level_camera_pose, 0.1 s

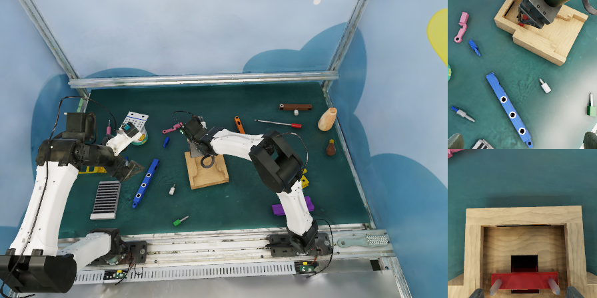R -80 887 568, -13 85 51, 98 2 22, 61. L -278 701 410, 43 81 40, 67 1 -74, 91. Camera 946, 0 84 54, 100 0 0
R480722392487585551598502522061 L430675353543581540567501426091

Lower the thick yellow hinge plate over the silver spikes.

R488710392486585551597502523061
